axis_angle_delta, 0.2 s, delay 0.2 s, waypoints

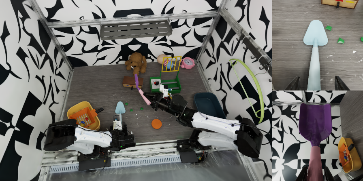R 224 -21 277, 58 81 -2, 0 -3 -100, 23. L 151 145 72, 84 -3 -54, -1 -100 4, 49. Camera -181 50 940, 56 -3 -83, -8 -100 -2

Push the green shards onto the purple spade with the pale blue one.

right position: 0.0 0.0 0.0; rotation: 0.26 -0.54 -0.80 0.1; gripper: 0.0
left position: -0.3 0.6 -1.0; rotation: 0.35 -0.84 0.43 3.7; gripper: 4.9
